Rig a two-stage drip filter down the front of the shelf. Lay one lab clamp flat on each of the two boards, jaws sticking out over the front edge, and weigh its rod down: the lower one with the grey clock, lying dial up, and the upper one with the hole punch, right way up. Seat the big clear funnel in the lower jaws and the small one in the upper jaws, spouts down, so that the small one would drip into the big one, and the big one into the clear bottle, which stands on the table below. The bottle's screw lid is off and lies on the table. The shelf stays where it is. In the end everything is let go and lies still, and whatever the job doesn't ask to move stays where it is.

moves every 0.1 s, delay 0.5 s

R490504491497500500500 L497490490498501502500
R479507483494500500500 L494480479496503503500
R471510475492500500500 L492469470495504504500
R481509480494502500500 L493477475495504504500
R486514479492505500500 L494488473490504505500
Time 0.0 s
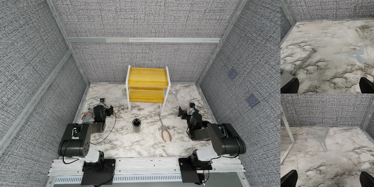C550 R590691378504522598600498497092 L432695384488541590599507510092

R485517477490506500500 L494492471487505505500
R478515472490505500500 L491479468489505506500
R488512478492506500500 L494476477493505505500
R492516476490507499500 L494480477491506504500
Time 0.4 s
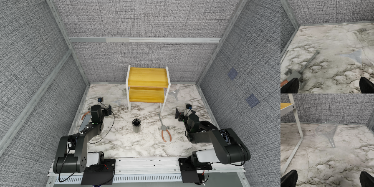C550 R582691373499525597600497502092 L431686378489540591599509508092

R490519472488507499500 L493488474488507503500
R482517468488505499500 L490484470488506503500
R483515466488504499500 L490484471489507501500
R487513466488504499500 L490489473487508500500
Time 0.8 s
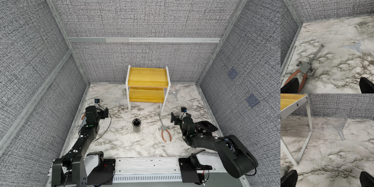C550 R572693366497531595600497504092 L428680370489546588599514505092

R489509467489503499500 L490495474486509498500
R491508465489502499500 L490502477485510496490
R492508463488500499500 L489507480485510495490
R493507461488500499500 L489509482485510494495
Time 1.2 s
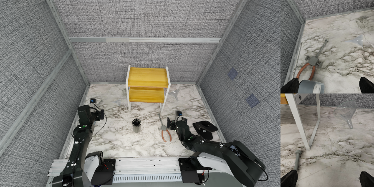C550 R564698357496541591600496506092 L423674362490553584598517501092

R494506460488499499500 L489512485485510492493
R496505462489499499500 L489513487486509492493
R499504467491500499500 L490510490489509492500
R502502474493501499500 L494508492491508494500
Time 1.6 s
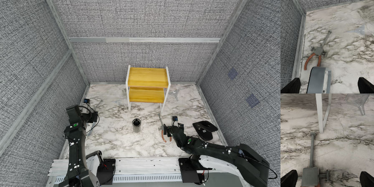C550 R557701346491552585599497512092 L416672355493563577599515497085

R505499486496503499500 L494505493493507494493
R507496496499505499500 L494503494494506495493
R506494501501505500500 L493502495495505495500
R503493502502503500500 L495501496495505496500
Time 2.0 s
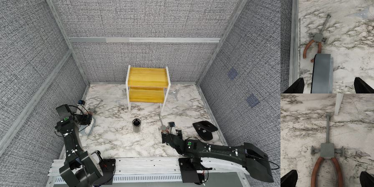C550 R551704332483562576598500522092 L409678351501576565599506491076

R502492503503503500500 L497500496496505496500
R501492503503502500500 L497500497497504496500
R501493503503502500500 L497500497497503496500
R501495503 L497500497497503496500
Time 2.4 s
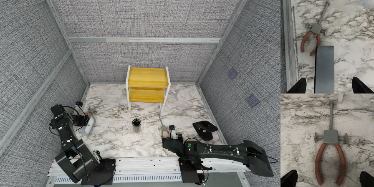C550 R551705327483567572597500523092 L406682349507582557599500487070

R501497502 L498498498498503496500
L499496498499502497500
L501495499500502497500
L503495500
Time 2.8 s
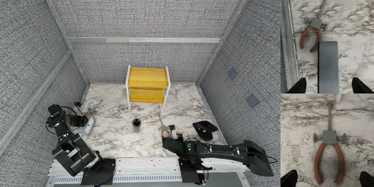C550 R551705327484567573598500521092 L403684348511585552599496485070

L502495500
L502494501
L502494501
L502495501
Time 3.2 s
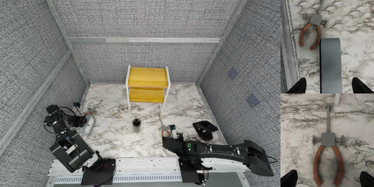C550 R552704327486566574598500520092 L401685347514586549598494484070

L502498500
L502499499
hold
hold
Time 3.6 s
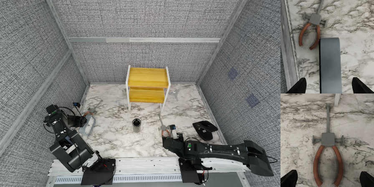C550 R552704327486566574598500519092 L401685347514586549598493483070

hold
hold
R498512504 L502512505500498501500
R497521507 L504522508500497501500
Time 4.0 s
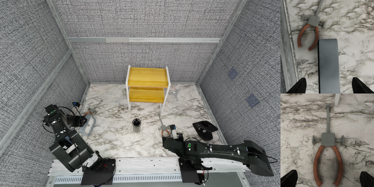C550 R552704327486566574598500519092 L402684347516586549598491482070

R498523506 L504524508500496501500
R499527505 L504524508499496501500
R497524505 L500519509500496502500
R495522505499498502500 L500519509500497502500
R496519503498498502500 L500519507499497501500
